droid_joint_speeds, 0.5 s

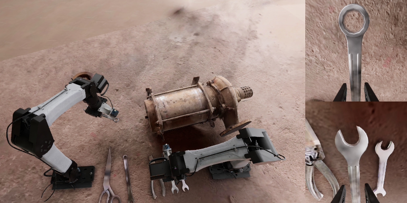R joints 95 97 62 -54 0 86, -28 -88 51, -1 2 -100, 16 -99 -2, 31. L joints -25 99 77 -68 0 91, 279 249 102, -1 1 -100, -90 44 1, 29. Camera -109 -7 864, 50 -2 -86, -6 -100 -1

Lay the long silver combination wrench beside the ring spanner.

[0.00, 0.06, -0.06, 0.11, 0.00, 0.00, 1.00, 0.00, 0.00, 0.00, 0.00, 0.00, 0.00, 1.00]
